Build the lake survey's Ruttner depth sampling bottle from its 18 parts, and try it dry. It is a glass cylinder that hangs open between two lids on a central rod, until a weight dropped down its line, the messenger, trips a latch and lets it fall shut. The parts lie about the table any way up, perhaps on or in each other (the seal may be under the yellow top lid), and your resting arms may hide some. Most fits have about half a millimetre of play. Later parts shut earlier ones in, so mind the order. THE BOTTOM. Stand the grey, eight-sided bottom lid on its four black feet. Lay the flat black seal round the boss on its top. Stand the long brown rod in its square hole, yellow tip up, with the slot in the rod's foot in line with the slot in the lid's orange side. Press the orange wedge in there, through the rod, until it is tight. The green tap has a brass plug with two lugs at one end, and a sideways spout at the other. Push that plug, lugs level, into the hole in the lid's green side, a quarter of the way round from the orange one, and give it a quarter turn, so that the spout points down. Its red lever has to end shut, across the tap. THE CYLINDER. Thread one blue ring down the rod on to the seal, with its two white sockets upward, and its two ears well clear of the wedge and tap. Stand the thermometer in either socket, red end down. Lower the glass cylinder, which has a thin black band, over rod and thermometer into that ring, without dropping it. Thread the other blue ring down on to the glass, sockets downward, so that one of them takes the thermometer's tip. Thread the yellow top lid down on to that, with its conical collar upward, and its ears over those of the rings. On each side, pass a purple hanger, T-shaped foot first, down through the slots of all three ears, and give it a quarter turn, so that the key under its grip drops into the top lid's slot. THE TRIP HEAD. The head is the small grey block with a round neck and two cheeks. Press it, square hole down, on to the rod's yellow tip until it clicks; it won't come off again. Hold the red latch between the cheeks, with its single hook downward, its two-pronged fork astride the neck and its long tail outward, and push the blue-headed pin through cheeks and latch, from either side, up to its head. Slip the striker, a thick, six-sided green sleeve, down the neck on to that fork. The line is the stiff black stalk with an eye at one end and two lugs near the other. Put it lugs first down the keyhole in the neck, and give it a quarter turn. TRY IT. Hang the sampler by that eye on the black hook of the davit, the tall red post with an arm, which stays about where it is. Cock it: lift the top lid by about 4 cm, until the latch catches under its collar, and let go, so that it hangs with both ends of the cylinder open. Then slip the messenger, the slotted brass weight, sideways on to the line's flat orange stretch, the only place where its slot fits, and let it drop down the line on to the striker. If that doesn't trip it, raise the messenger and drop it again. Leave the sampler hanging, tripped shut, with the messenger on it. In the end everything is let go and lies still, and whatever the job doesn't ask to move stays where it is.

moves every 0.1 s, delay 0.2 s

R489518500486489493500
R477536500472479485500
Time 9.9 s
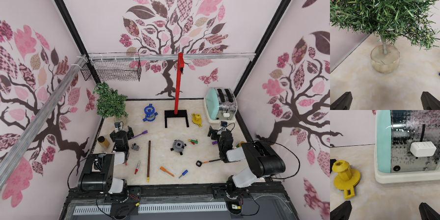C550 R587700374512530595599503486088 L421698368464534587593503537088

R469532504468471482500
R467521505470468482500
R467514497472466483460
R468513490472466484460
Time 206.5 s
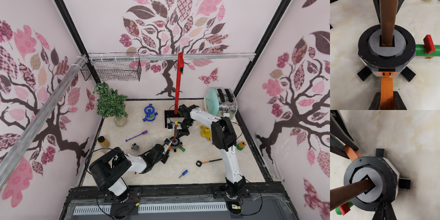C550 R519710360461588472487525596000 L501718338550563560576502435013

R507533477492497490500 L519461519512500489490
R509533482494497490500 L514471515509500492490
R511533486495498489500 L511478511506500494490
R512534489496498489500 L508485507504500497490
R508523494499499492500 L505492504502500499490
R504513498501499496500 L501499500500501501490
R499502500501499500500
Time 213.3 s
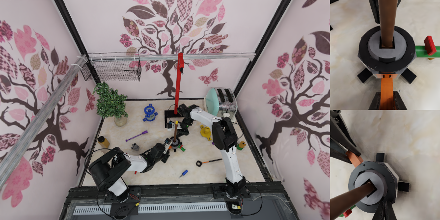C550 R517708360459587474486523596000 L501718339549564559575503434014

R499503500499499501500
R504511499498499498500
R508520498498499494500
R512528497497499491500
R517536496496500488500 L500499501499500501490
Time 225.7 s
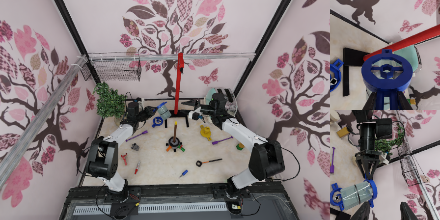C550 R519640370403506523505410542039 L484667386568533566554417485024

R495483485508498505500 L512431433468515471490
R499486488506499504500 L509431432471514474490
R499486489505499503500 L507432431473514476490
R499487489505499503500 L505442440479512481490
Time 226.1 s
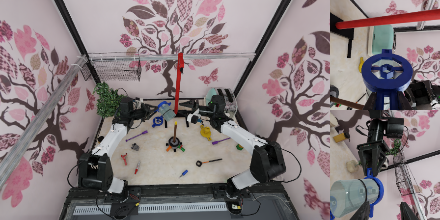C550 R516637367402500519507407535039 L487646369585527546525404509024

R499488489504499503500 L503451448483510485490
R500489491504499502500 L502463460489508489490
R500493495 L500469468492506492490
R500497499 L500476477496504494490
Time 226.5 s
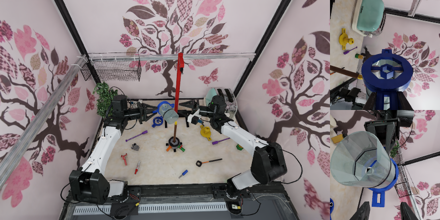C550 R516635365402498518508406533039 L487633357591521535513403523024

L500479482499503496490
L501482485501502497490
L500482486502502498490
L500482487502502498490
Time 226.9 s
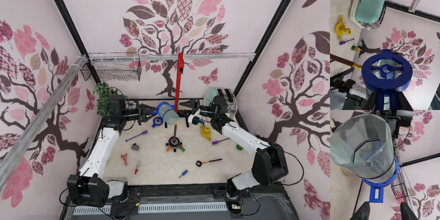C550 R516633364402497518509405531039 L487630353593519532510405529024

L500482487503502498490
L501483489503502498490
L501489492502501498490
L501496498
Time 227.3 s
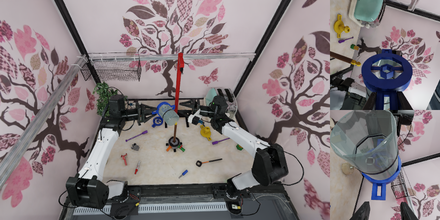C550 R516633364402497518509405531039 L487628351593518531509404528024

hold
L500503503
L500503503
L500503503
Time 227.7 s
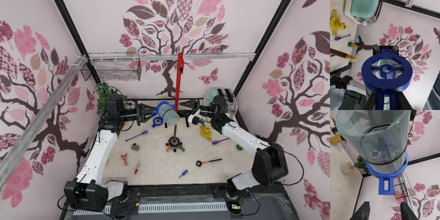C550 R516633364402497518509405531039 L487625349594516531508404527024

L500503503
L500504503
L500504502
L500505502
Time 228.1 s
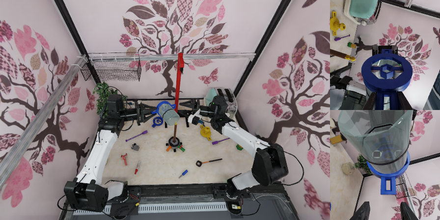C550 R516634364402497518509406532039 L487625349594516531508404526024

L500505502
L500504502
L500503501
hold
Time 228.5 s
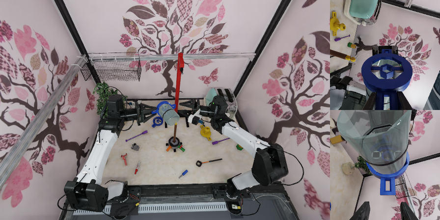C550 R516633364402497518509406532039 L487625349594516531508404526024

hold
hold
hold
hold
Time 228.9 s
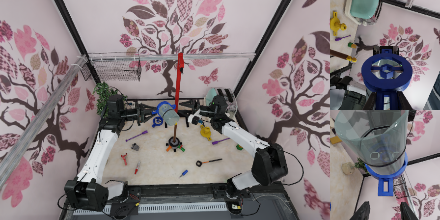C550 R515634364402497518508406532039 L487626350594516531508404527024

R495501502500502500500
R490501505500503499500
R484500505
R481498507501503500500
R482499507
R484500507
R489499507500503500500
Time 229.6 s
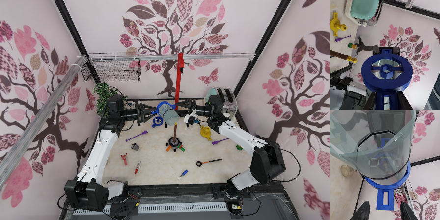C550 R510633364401498516508405531039 L487626350594516531508404527024

R491498506
R496499505
R498500504
R500501504
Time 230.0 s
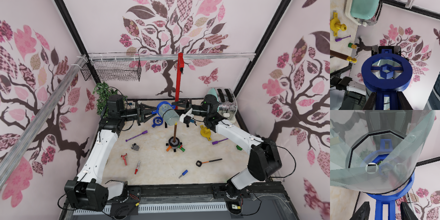C550 R505633364401498517508405531039 L487626350594516531508404527024

R501501504
R500501504500502500460
R500501503500501500460
R500501503500501500477
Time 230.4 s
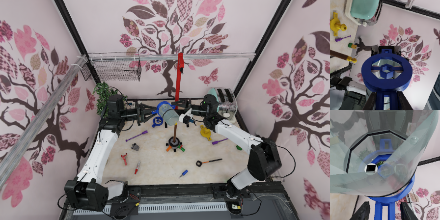C550 R505633365402498517508405531031 L487626350594516531508404527024

R500500503500501500477
R501500503500501500477
R501500502
R501500502
R501500502
R501500502
R501500502
hold
R501500502
hold
L500499500500500500514
L500499499500500500513
L500499500500500500512
R500496497
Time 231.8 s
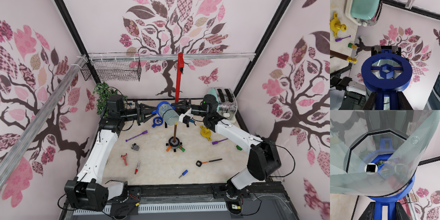C550 R505634365402498518507405531023 L487626350594516531508404527030

R500494495 L500502502
R500494495 L500502502
R500494495 L493501500
R500494495 L487500497
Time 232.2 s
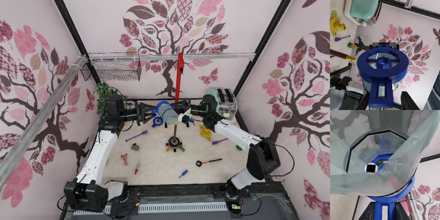C550 R505635367402499520507406532023 L487625349594516531508404527036

R500494495 L481499495
R500495496 L479497491500502500500
R501495496 L480496488
R501495497 L481496487500503500500
